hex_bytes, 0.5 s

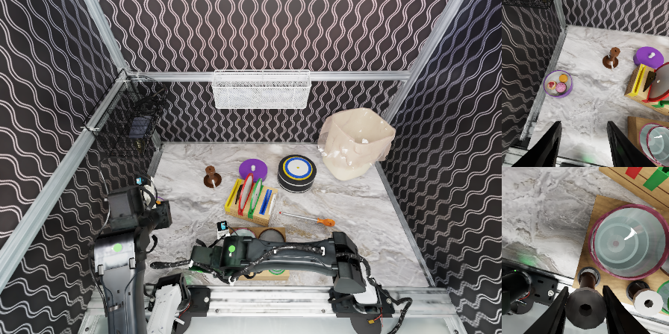R -81 741 222, -15 93 33, 96 6 26, 40. L -280 587 322, -12 70 71, 98 -1 17, 53. Camera 870, -1 77 63, 100 1 0

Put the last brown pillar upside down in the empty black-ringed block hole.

7BD8098A7800800800FFF800800800800800800694
